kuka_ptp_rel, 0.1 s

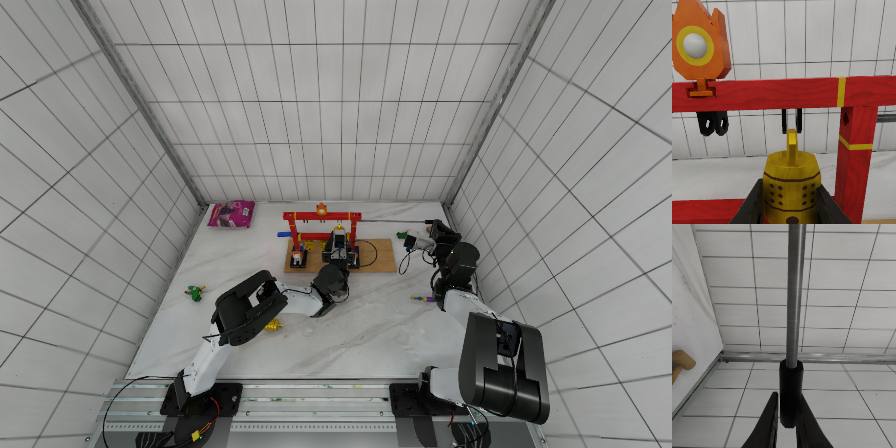R joints -15 83 33 50 -12 -90, 428 -374 225, 100 -4 0, 0 0 100, 13. L joints -55 132 73 76 -52 14, 425 -66 178, 99 -2 17, -2 -100 -2, 36. Camera -47 -62 794, 64 1 -77, 0 -100 -1

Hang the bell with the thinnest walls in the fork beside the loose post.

R: GRIP(0.0)
L: PTP_REL {A1 0.07, A2 0.04, A3 0.17, A4 -0.17, A5 0.06, A6 -0.03}
L: GRIP(22.2)
